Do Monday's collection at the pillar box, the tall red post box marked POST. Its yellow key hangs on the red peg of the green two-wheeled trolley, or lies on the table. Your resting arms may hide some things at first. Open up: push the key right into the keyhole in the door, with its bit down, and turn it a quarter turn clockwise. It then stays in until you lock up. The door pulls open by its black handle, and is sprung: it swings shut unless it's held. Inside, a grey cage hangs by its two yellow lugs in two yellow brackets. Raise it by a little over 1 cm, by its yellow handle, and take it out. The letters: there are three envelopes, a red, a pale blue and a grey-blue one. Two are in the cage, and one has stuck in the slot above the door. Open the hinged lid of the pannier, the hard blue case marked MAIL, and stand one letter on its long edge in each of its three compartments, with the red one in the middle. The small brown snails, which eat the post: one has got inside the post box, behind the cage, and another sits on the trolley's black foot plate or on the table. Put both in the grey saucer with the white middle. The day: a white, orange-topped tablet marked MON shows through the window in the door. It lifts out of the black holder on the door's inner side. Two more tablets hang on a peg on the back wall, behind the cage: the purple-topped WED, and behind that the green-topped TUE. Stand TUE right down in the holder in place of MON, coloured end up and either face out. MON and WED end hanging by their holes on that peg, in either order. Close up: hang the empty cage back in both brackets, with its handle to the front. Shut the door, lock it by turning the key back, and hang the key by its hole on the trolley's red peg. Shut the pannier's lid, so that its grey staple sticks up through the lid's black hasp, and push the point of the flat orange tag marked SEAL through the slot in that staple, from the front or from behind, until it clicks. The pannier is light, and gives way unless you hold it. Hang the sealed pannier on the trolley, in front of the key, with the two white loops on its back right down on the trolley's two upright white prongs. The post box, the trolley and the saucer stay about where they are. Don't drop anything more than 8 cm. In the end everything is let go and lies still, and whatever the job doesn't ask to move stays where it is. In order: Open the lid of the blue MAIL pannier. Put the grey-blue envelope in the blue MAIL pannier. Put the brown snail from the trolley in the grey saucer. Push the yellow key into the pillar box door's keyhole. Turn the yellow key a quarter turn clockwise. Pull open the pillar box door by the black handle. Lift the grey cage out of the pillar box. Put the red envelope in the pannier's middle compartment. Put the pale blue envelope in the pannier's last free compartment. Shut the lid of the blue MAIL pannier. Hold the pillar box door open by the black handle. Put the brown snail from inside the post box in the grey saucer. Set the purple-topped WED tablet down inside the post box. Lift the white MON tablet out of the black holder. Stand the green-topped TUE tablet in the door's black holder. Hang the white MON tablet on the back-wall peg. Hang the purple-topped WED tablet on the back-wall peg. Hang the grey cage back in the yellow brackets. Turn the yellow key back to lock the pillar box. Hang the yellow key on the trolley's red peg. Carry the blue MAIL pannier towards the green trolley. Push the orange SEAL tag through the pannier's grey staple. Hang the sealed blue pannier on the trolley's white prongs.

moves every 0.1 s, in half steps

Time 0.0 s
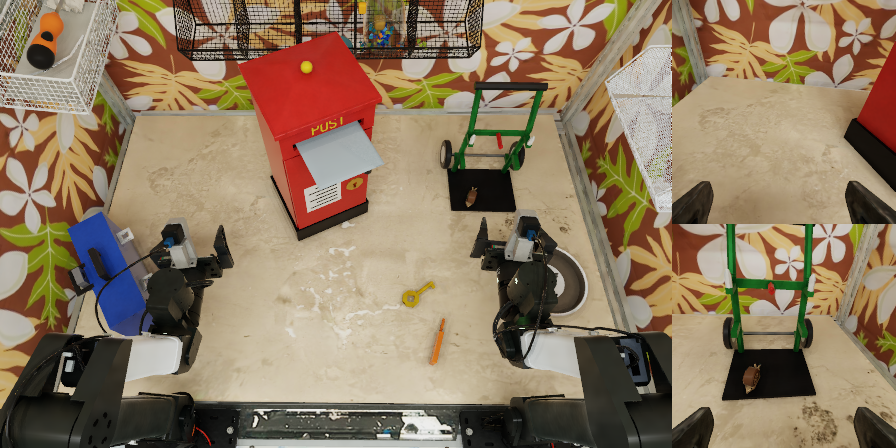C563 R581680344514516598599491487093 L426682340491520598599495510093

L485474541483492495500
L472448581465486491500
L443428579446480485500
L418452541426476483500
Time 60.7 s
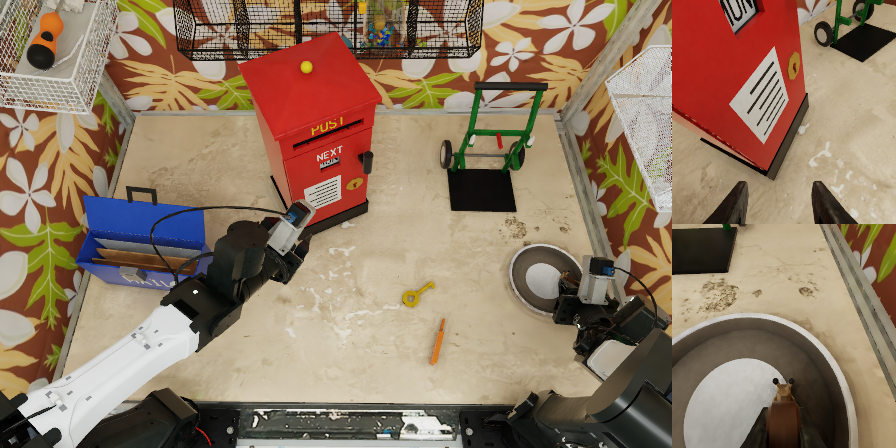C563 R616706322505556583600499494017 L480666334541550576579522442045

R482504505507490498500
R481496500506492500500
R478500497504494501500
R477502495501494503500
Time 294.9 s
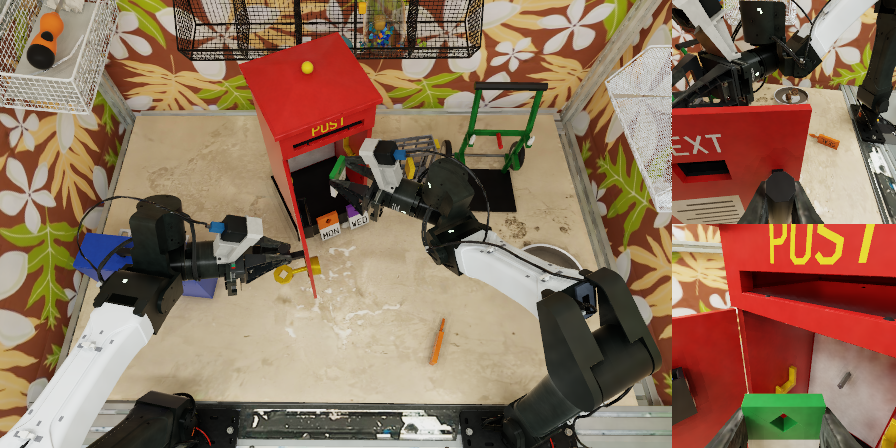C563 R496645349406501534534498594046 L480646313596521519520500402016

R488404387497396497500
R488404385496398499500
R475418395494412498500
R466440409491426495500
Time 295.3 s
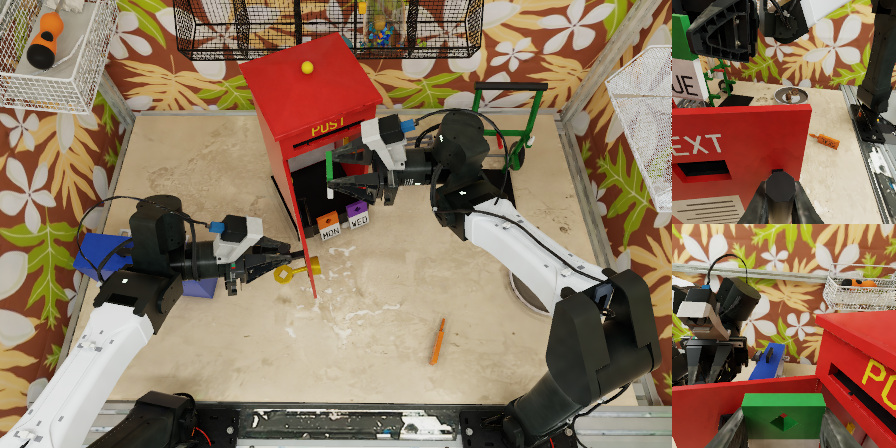C563 R493627337401499489489492599046 L480646313596521519520500402016

R451472430486450491500
R437486440483468493500
R453498458485484493500
R476502478489492494500
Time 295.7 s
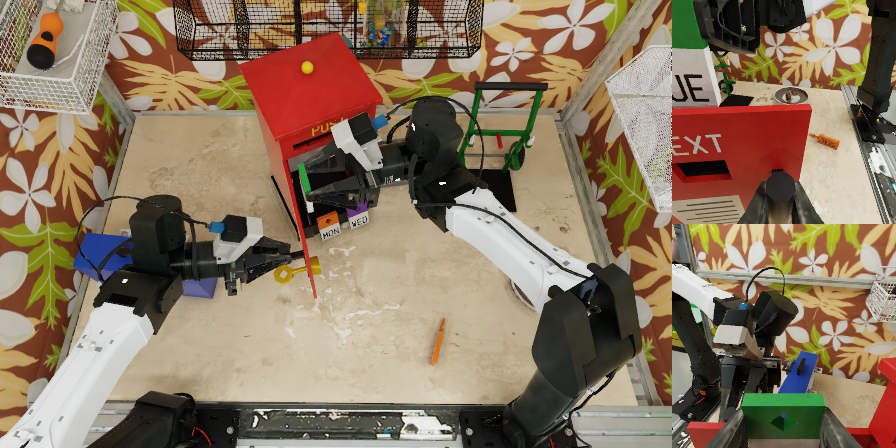C563 R484624328404500472472496596046 L480646313596521519520500402016

R494502494491498495500
R499498497494500498500
hold
hold
R498506499
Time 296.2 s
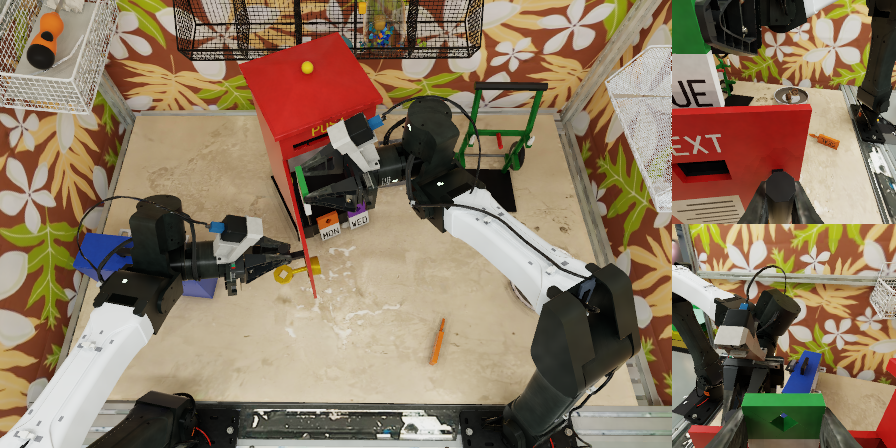C563 R484625328404500471471497596046 L480646313596521519520500402016

R496514501496504499500
R495520503496504499500
R497520503494504498500
R497522503494506498500
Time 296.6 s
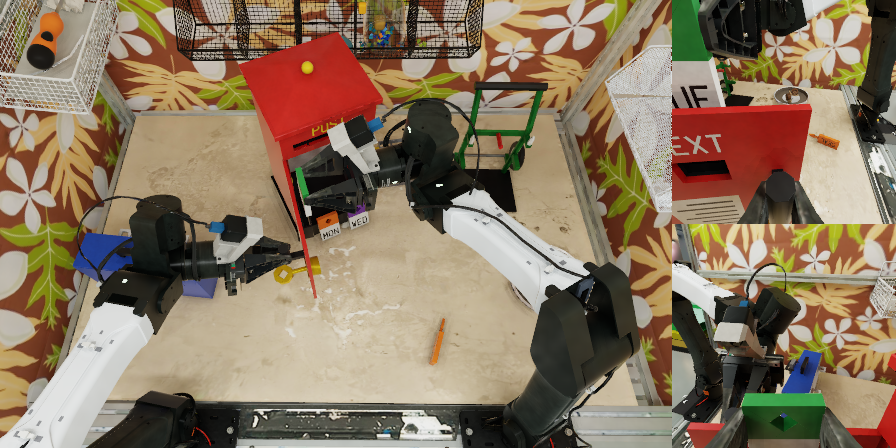C563 R484626328404500471471497596046 L480646313596521519520500402016

R495524503494506498500
R495526503494506498500
R495522503496506499500
R495518503496506499500
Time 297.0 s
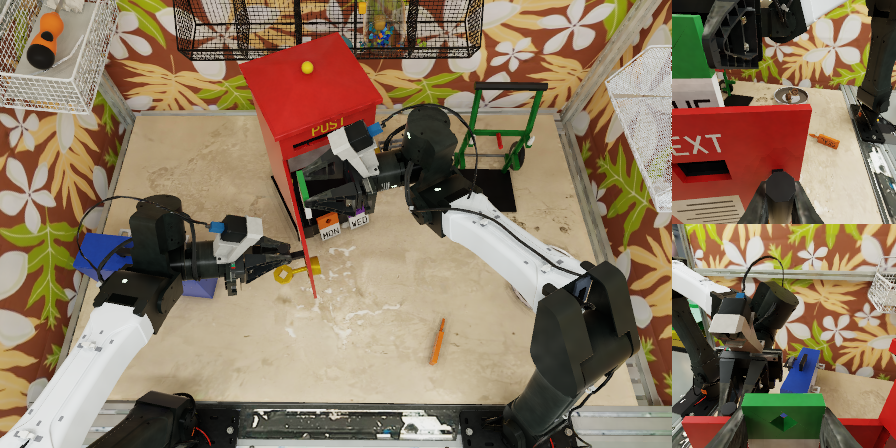C563 R484628329404500473473498596046 L480646313596521519520500402016

R495514503
R496510501
R494510500
R494510500
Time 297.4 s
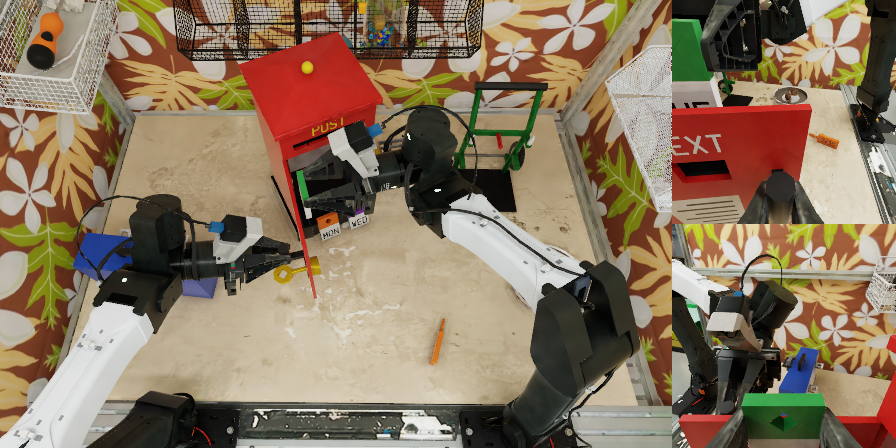C563 R484628329403500474474498596046 L480646313596521519519500402016

R494510498
R494510498
R496510499
R496510499
R494510498
R494510498
R494510498
R494510498
R494510498
R496508499
R498504499
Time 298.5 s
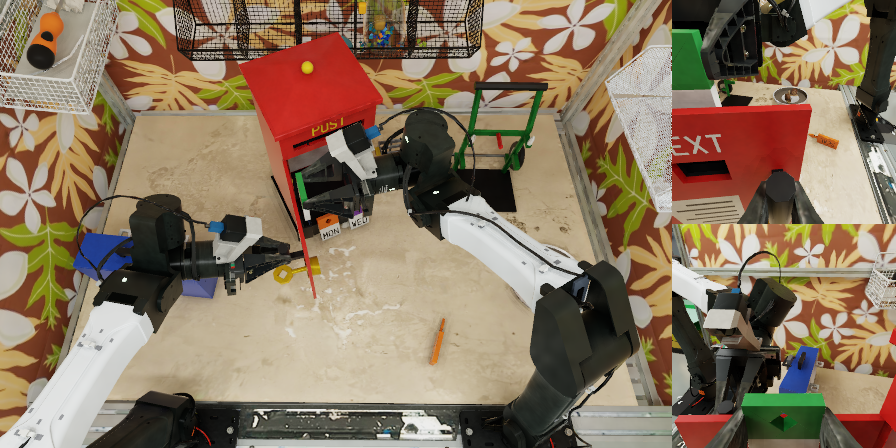C563 R483630329403500475475499597046 L480646313596521519519500402016

hold
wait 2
R497502495 L500500500
R494504492501498503500 L499500497
R494502492
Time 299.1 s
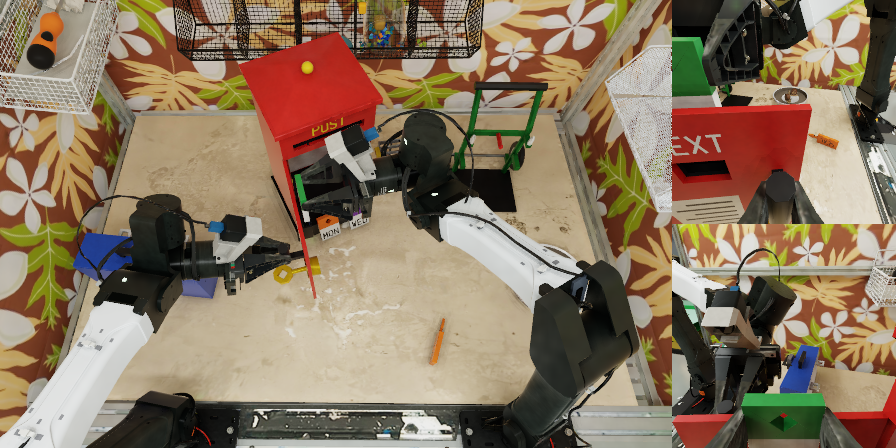C563 R483631328403500475475500597046 L480646313596521519519500402016

R497498495
R501496498
hold
hold
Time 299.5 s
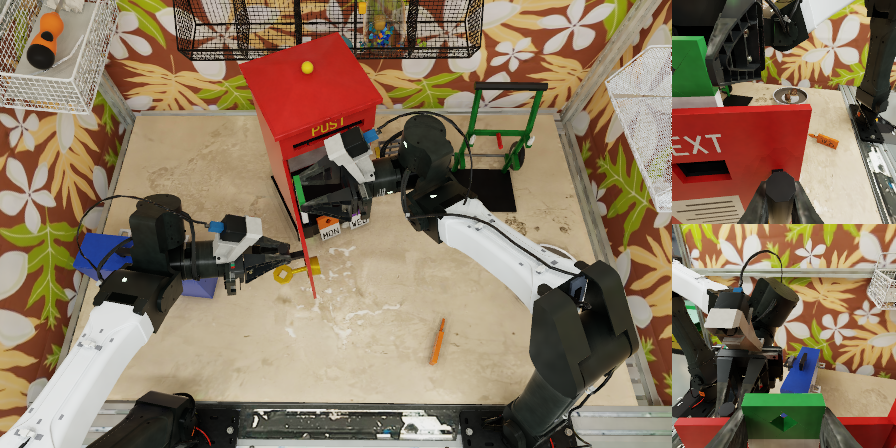C563 R482630328403499474474499597046 L480646313596521519519500402016

hold
R500506500
R500512500
R499516502
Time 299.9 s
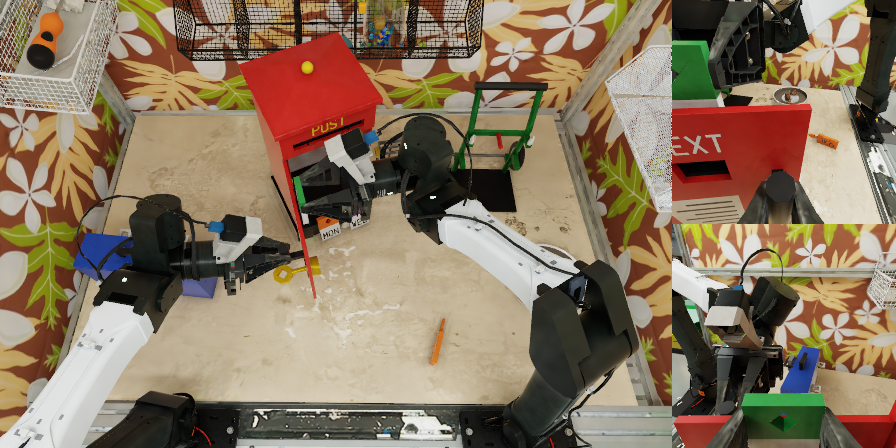C563 R483631328403499474474499597046 L480646313596521519519500402016

R499518502
R499524502503500499500
R499528502
R499526502
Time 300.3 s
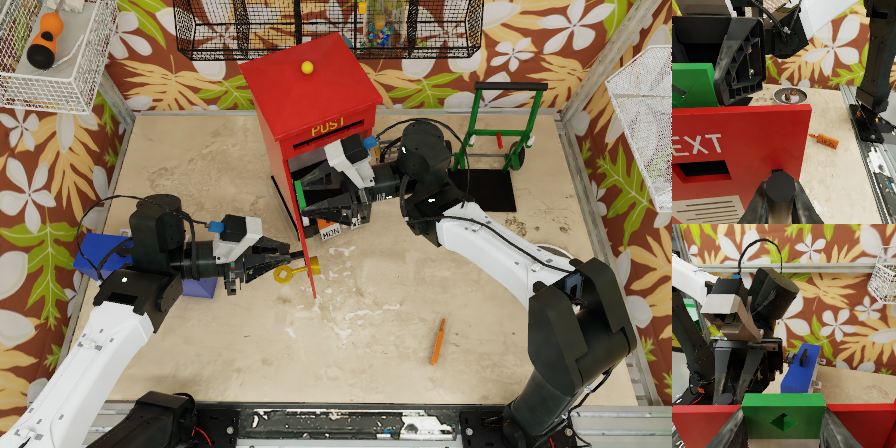C563 R483634328403500475475500597046 L480646313596521519519500402016

R499526502
R499524502
R500520500
R500520500
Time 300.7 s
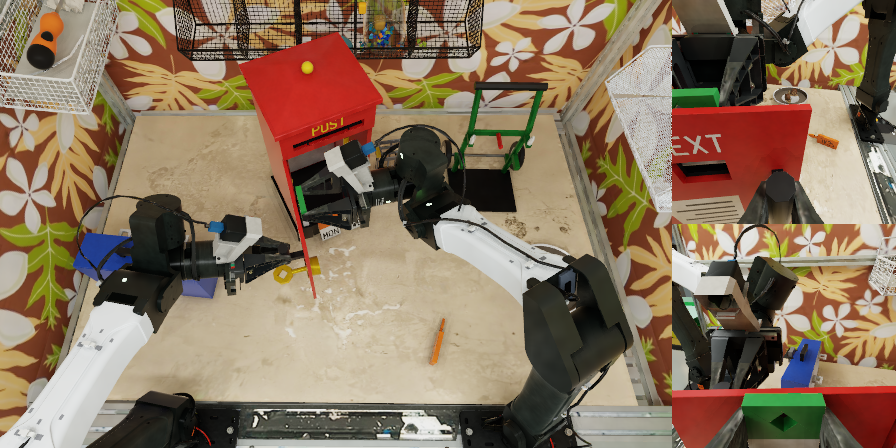C563 R483638328403500475475501597046 L480646313596521519519500402016

R500516500
R500512500
R500506500
hold
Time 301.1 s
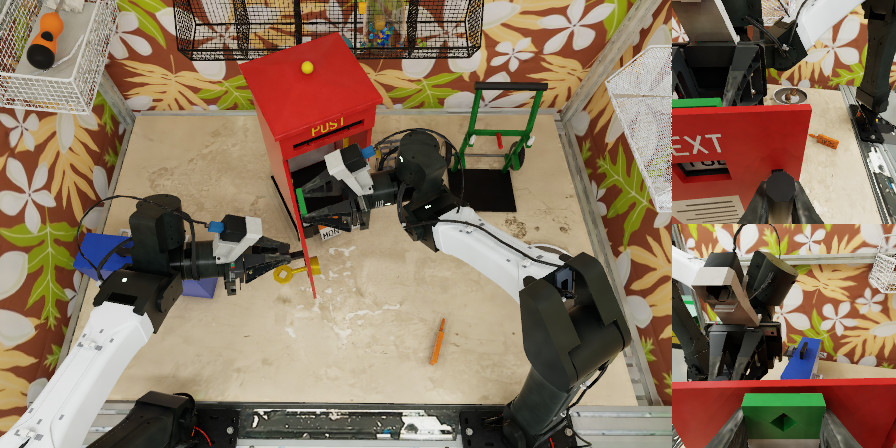C563 R483639328403500475475500597046 L480646313596521519519500402016

hold
hold
R500502500504498501517
R500502500502498501517
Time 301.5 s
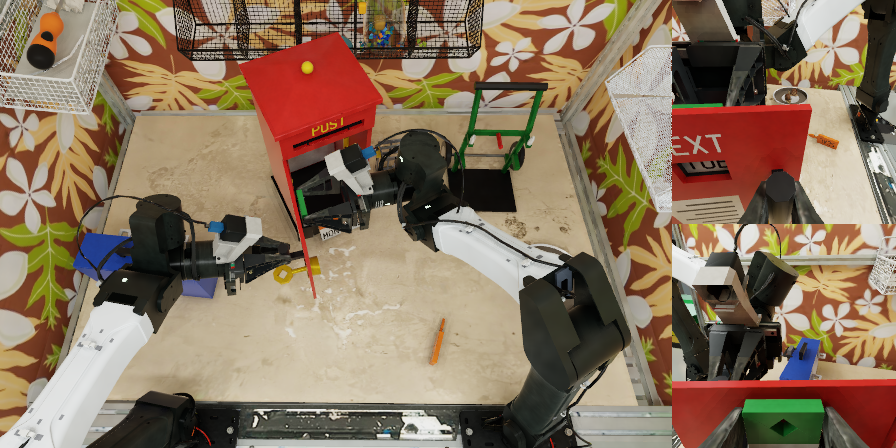C563 R482639328403500475475499597056 L479646313596521519519500402016

R500502500502498501511
hold
hold
hold
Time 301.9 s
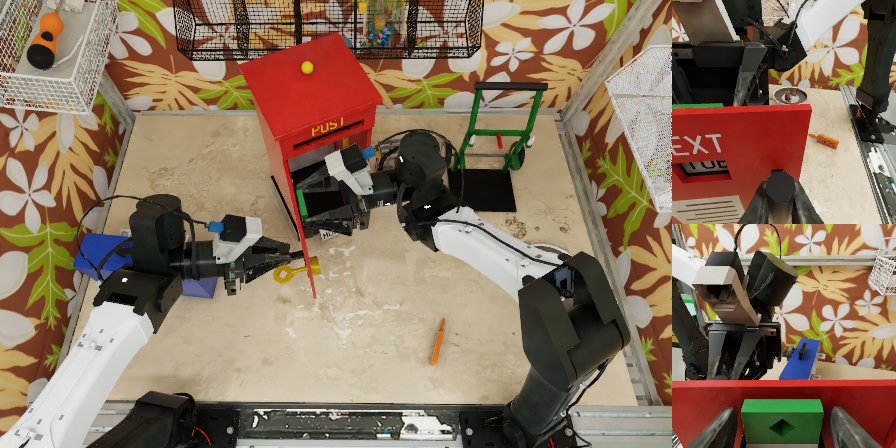C563 R482639328403500475475499597062 L479646313596521519519500402016

hold
L500500500
R543502511501504498500
R585504523501510496500
R586538540494534494500
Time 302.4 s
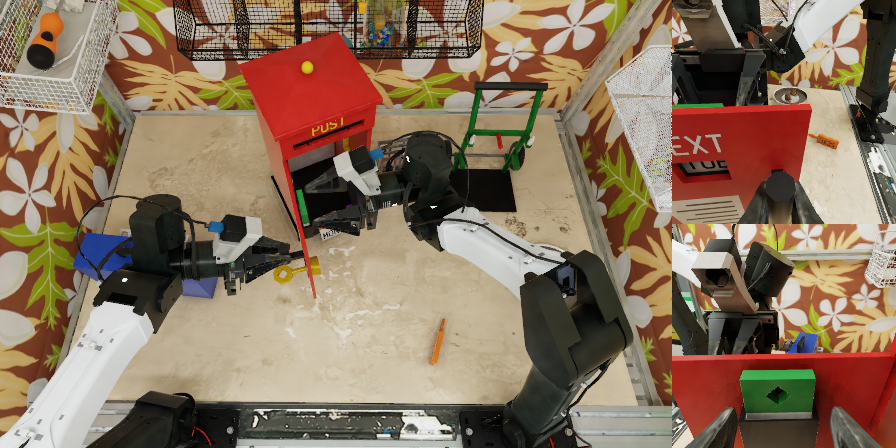C563 R488643331402501478478501598062 L479646313596521519519500402016

R570560550492556493500
R529576541492570491500
R502580545497578491500
R495574549503586490500
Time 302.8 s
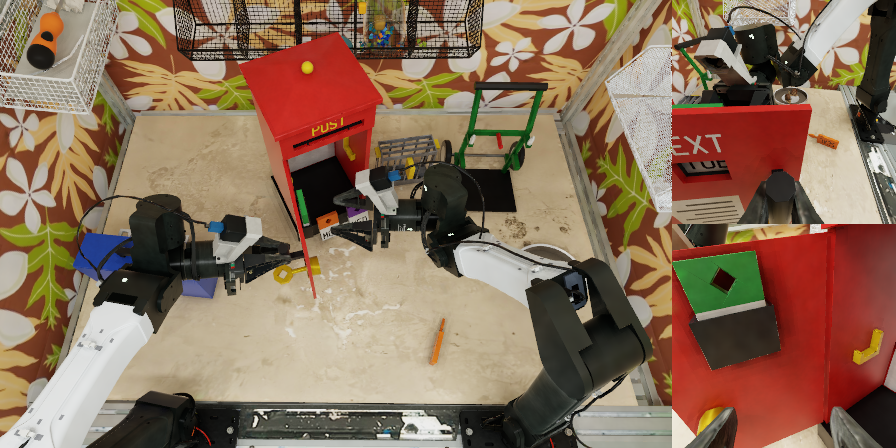C563 R494662335401510508509512599062 L479646313596521519519500402016

R495566549507590490500
R507560551510594488500
R519556552510596488500
R530558551508598488500
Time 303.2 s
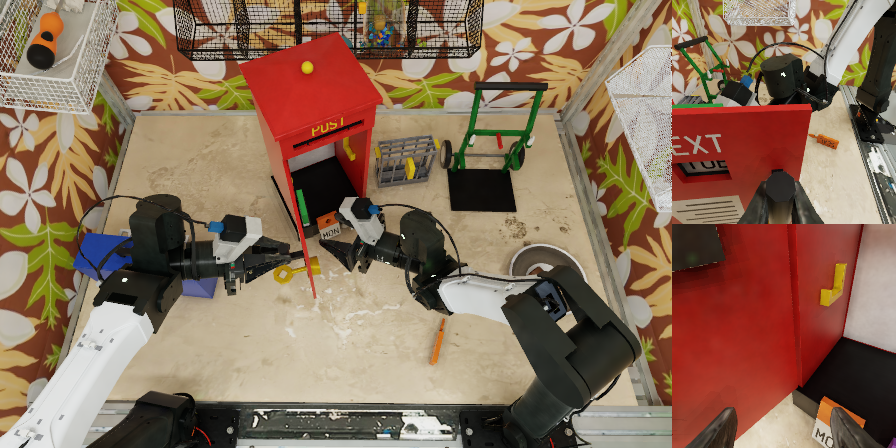C563 R492677337413521544547508588062 L479646313596521519519500402016

R537566549506600487500
R539568544504594489500
R540560538504588493500
R538538533507576498500
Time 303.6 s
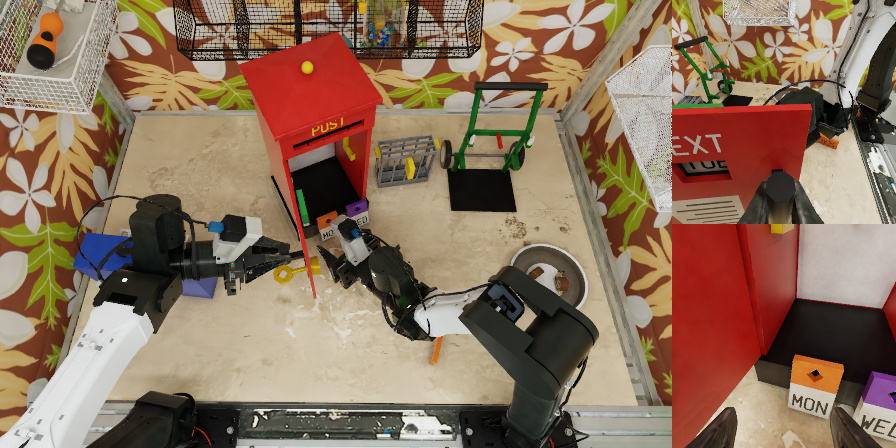C563 R493693339438530573576500565062 L479646313596521519519500402016

R531522527508564502500
R526496525508546507500
R519478525509532511500
R514466523508520513500
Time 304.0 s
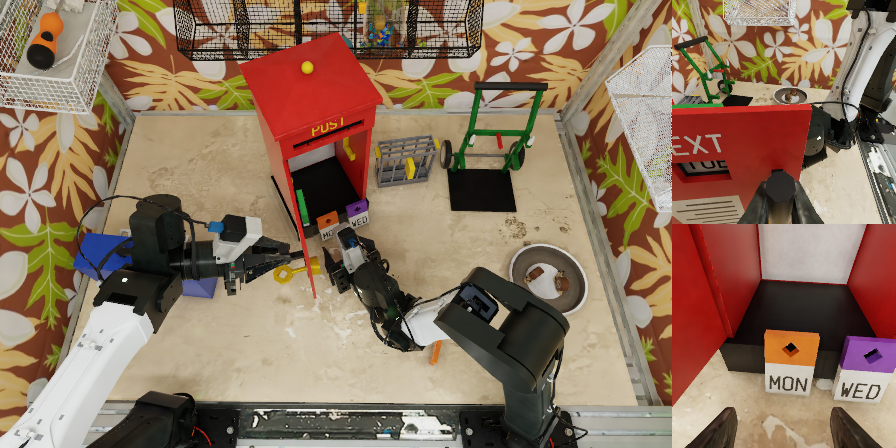C563 R496698340454531583587496549062 L479646313596521519519500402016

R505466518506514513500
R501472515505510512500
R500472513505508512500
R499474510505506510500
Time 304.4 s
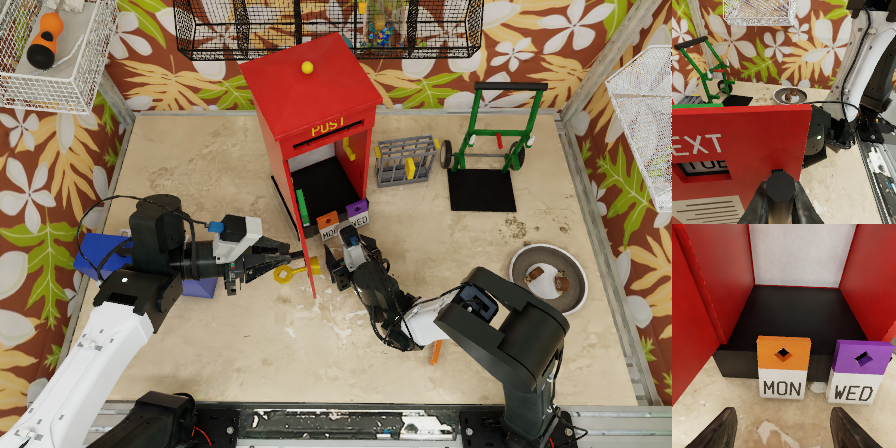C563 R497697341456530585588496547062 L479646313596521519519500402016

R499474510505506510500
R499474510505506510500
R499474510505506510500
R499474510505506510500
R499474510505506510500
R497476510505504510500
R498482506504502508500
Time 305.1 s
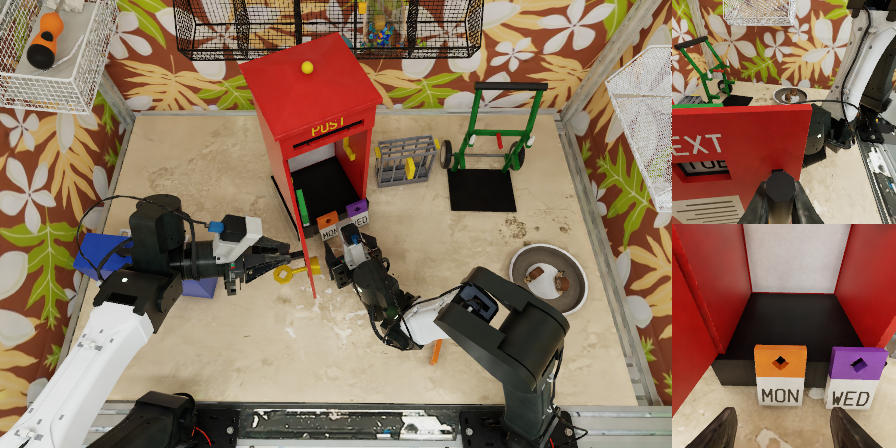C563 R497695342457527586589498545062 L479646313596521519519500402016

R499488504
R499492502
R499494502
R499494502
R499494502
R499494502
R499496502
R500496500
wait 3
R495502515498502499500
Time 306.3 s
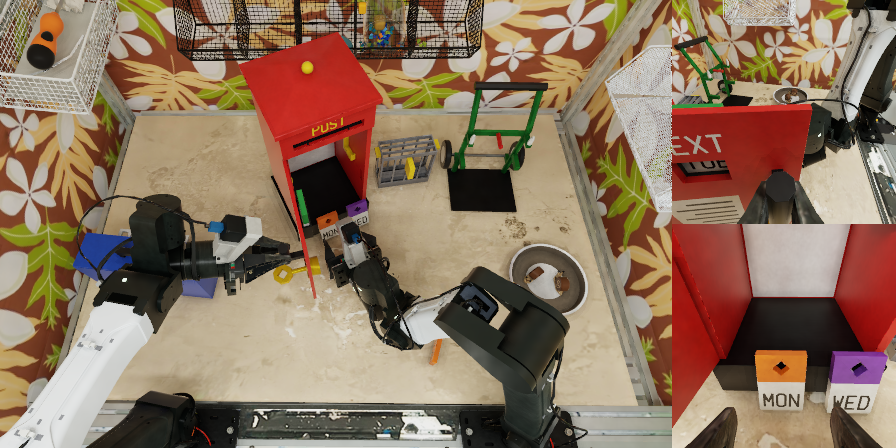C563 R497694342457526586589499545062 L479646313596521519519500402016

R488506530
R489508528
R491528527494500494500
R497542524490500491500
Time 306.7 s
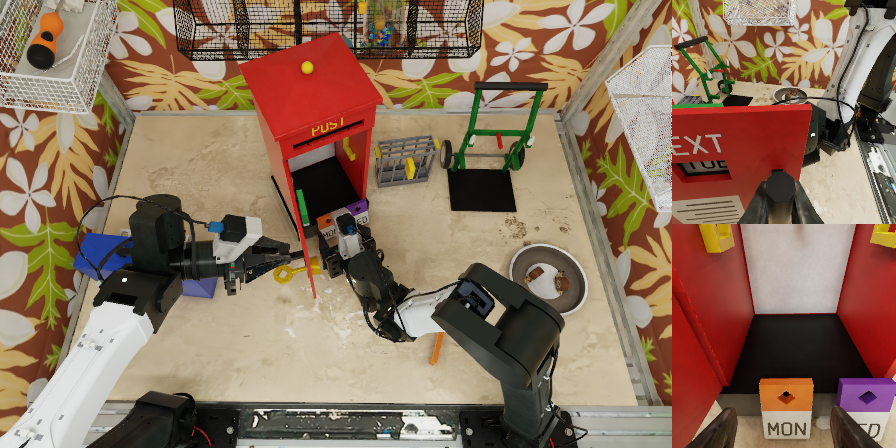C563 R493691347457523587590501544062 L479646313596521519519500402016

R494542525490500491500
R495536515490498491500
R494536511490498491500
R494534511490496493500
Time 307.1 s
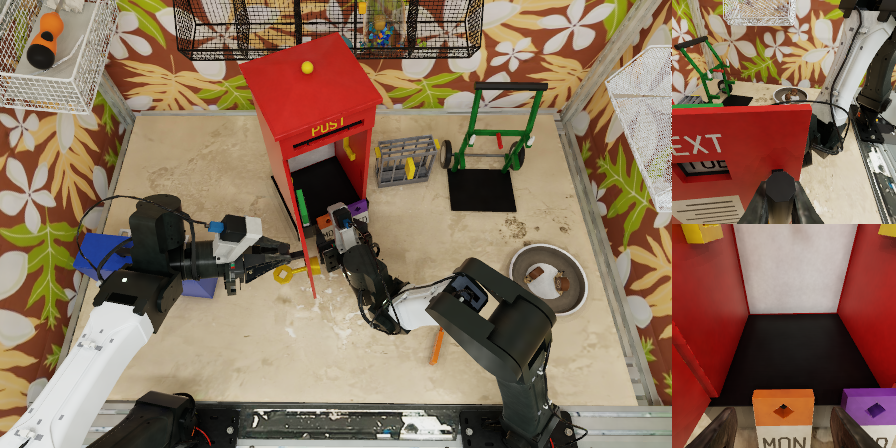C563 R492692350458524588590500543062 L479646313596521519519500402016

R494536513490496493500
R496538513490498493500
R496538513490498491500
R494536511492496491500
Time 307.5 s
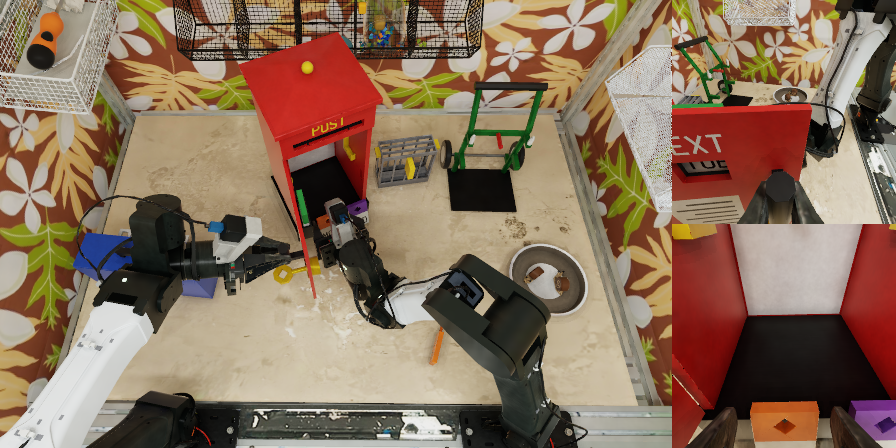C563 R491693352459525588590500543062 L479646313596521519519500402016

R498534506492496493500
R502534501492496493500
R503532499492496493500
R503530499492498493500
R503530499494498494500
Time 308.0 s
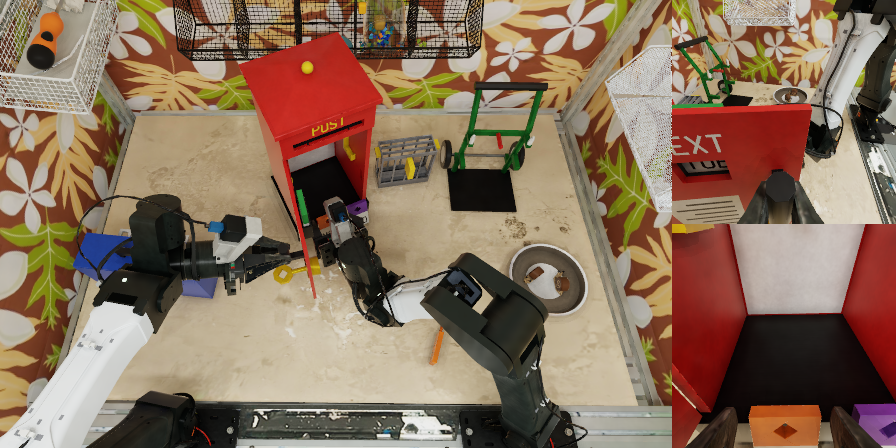C563 R491694353458526587590500543062 L479646313596521519519500402016

R503530499494498494500
R503528499494496494500
R503528499494496494500
R503526499494496494500
R503526499494496494500
R503526499494498494500
R502526501494498494500
R502526501494498494500
R503526499494496494500
R503528499494496494500
R503528499494496494500
R503526499494496494500
R503528499494498494500
R503528499494498494500
R503528499494498494500
R503528499494496494500
R503528499494496494500
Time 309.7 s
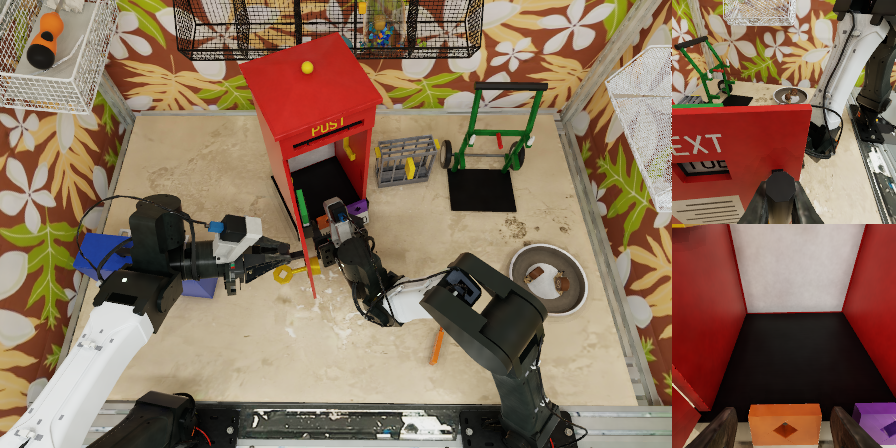C563 R491694353459526587590500543062 L479646313596521519519500402016

R503524499494496494500
R503520499495498494500
R503520499495498494500
R503518499495498494500
R501518498495498494500
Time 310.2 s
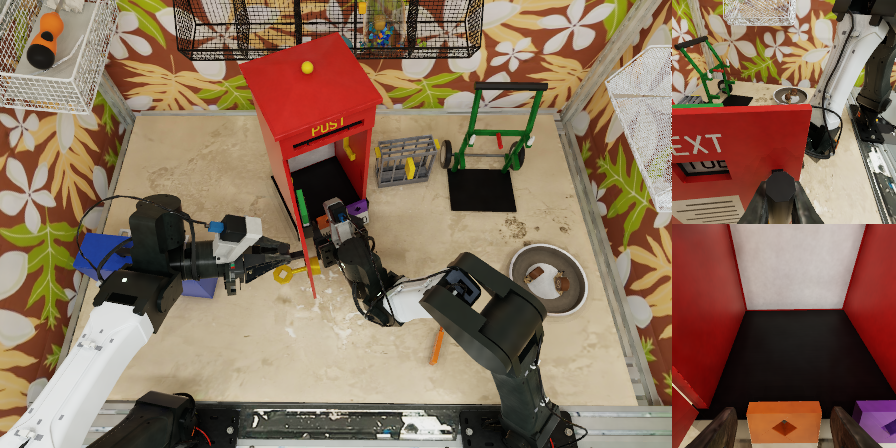C563 R491695353458527587590500543062 L479646313596521519519500402016

R503524499495498494500
R503530499495498496500
R503530499497498497500
R503526499
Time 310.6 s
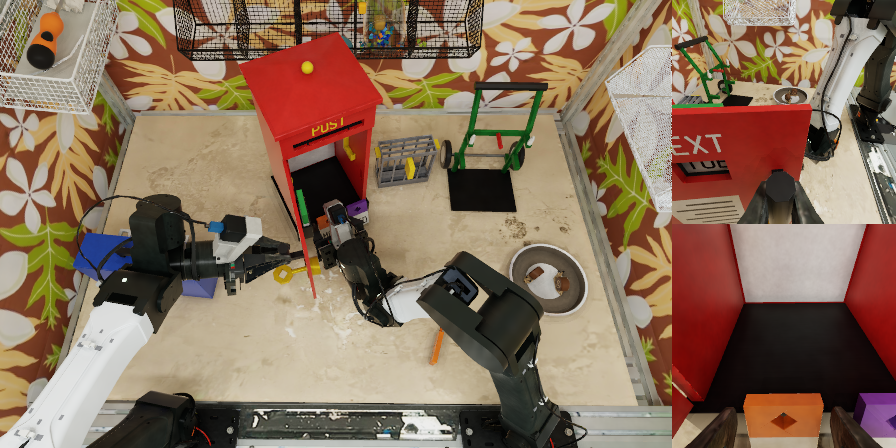C563 R491698353459529586590499543062 L479646313596521519519500402016

R502516501
R500500500
R500494500
R500494500
R500494500
R500496500
R500496500
R500496500
R500494500
R500494500
R500496500
R500494500
R500494500
R500494500
R500494500
R500494500
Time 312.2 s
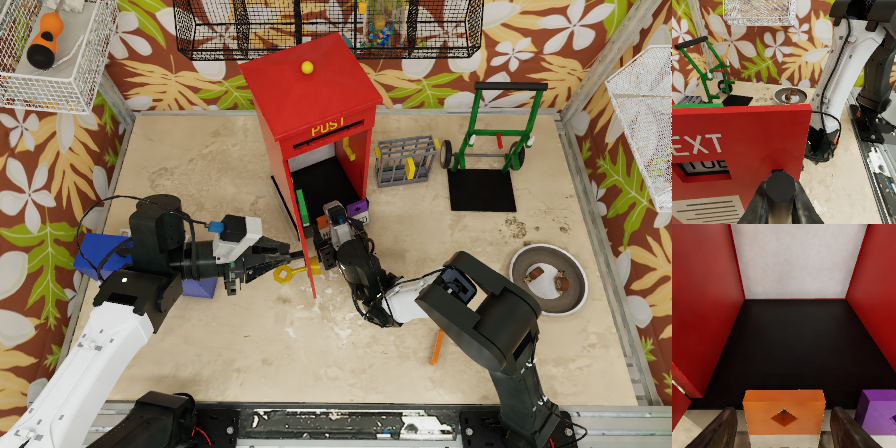C563 R491698352459529586590499544062 L479646313596521519519500402016

R500494500
R499492502
R501492503
R501492503
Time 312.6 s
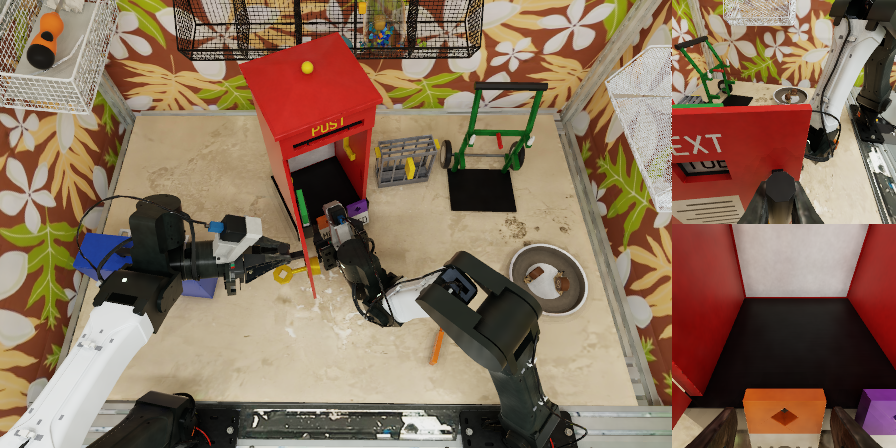C563 R491698352458530586590499544062 L479646313596521519519500402016

R499492502
R500492500
R500492500
R500492500
R500492500
R500494500
R500494500
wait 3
R500500500501500498495
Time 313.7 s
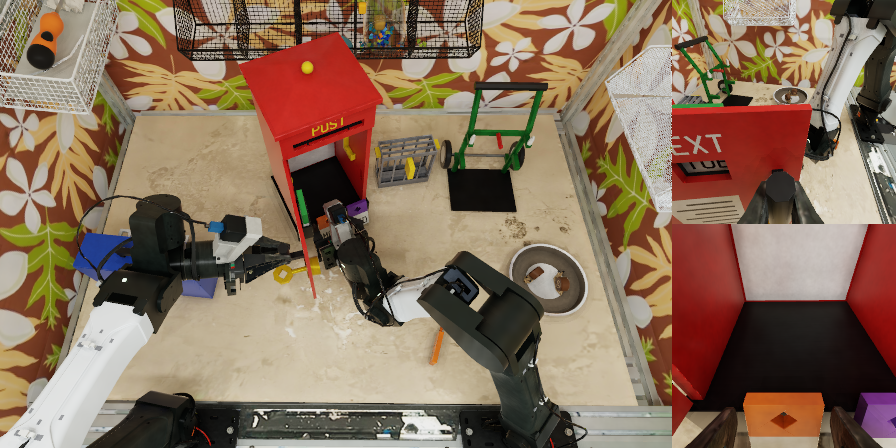C563 R491697353458529586590499544061 L479646313596521519519500402016

R500500500500498500495
R500500500500500500492
R500500500500500500492
R500500500501500498492
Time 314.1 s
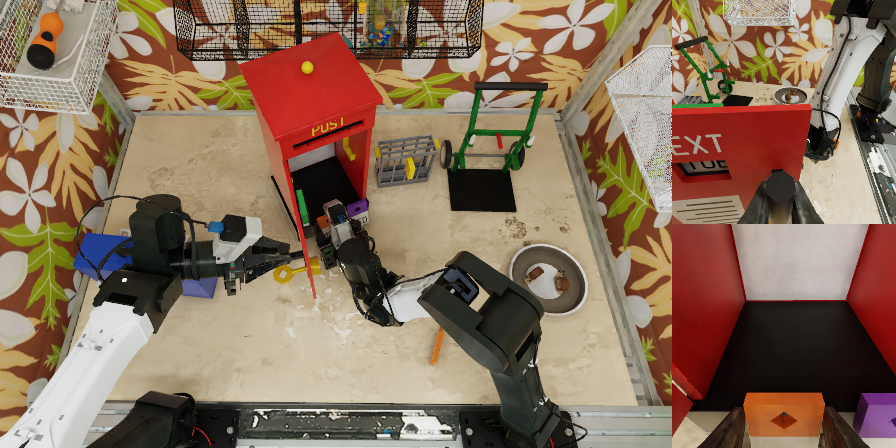C563 R491697353458529586590500544050 L479646313596521519519500402016

R500500500501500498492
R500500500501500498492
R500500500500500500492
R500500500500500500495
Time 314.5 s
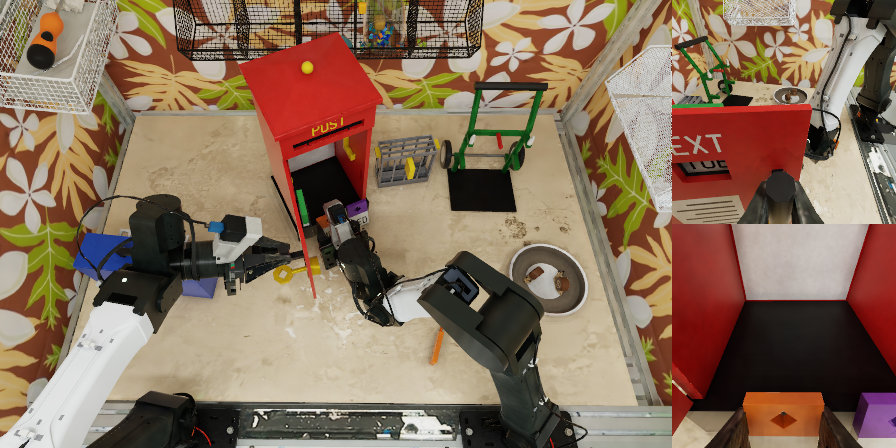C563 R491698353458530586590500544046 L479646313596521519519500402016

R500500500500500500495
R500498500500500500506
hold
hold
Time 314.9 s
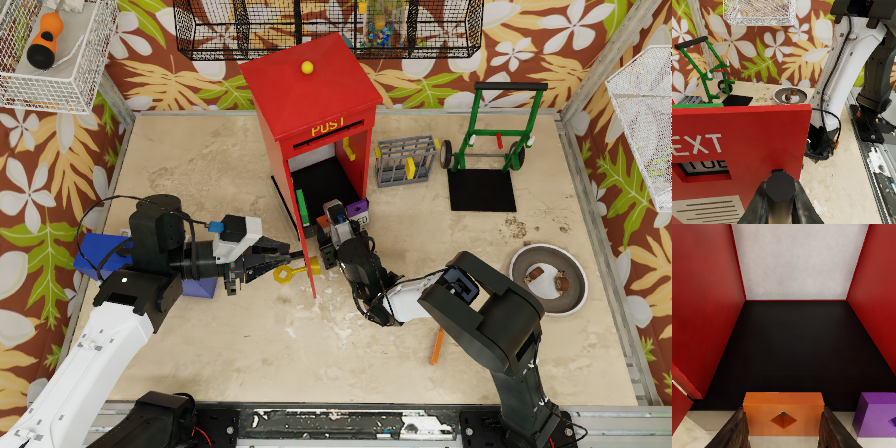C563 R491698353458530586590499544046 L479646313596521519519500402016

hold
R505456483
R513412466
R515384473513500504500
